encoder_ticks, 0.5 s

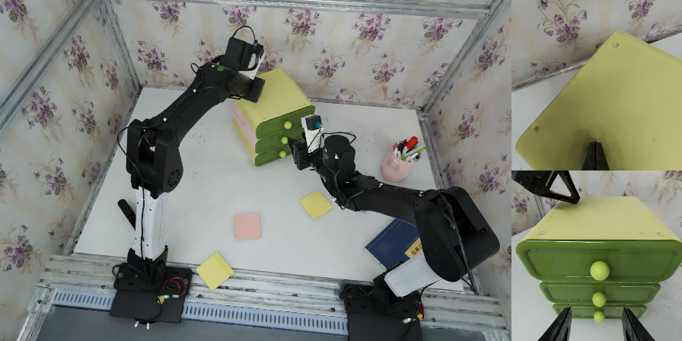R joints 34 88 42 31 2 1, 381 -54 195, 82 51 -25, 53 -85 0, 43. L joints -22 118 115 -40 -1 0, 526 87 240, 68 -27 -68, -38 -93 -1, 0. Camera -196 28 875, 56 3 -83, 9 -100 2
2432,3053,2523,2405,2069,2060,43,1794,3394,3356,1598,2035,2050,0

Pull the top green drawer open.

2426,3144,2622,2373,2072,2064,43,1796,3403,3357,1572,2043,2048,1
